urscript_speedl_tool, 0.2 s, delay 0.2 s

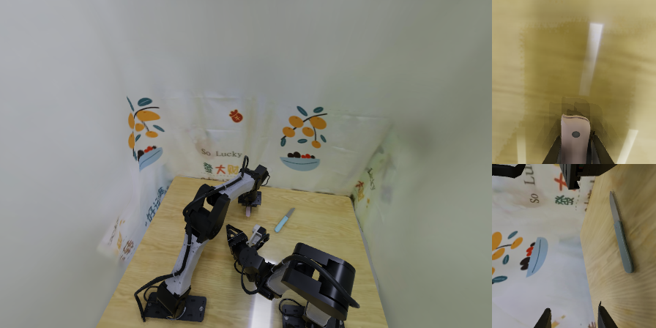R -48 728 313, -50 18 85, 10 98 -15, 36. L 32 823 477, 0 99 11, 100 0 -7, 23. Camera 838, 2 74 67, 100 -2 0

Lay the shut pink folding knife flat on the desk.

speedl(in_tool([0.000, 0.000, 0.000, 0.00, 0.00, 0.00]), a=5) # right
rq_move(155) # right
speedl(in_tool([0.000, 0.000, 0.000, 0.00, 0.00, 0.00]), a=5) # left
rq_move(150) # left
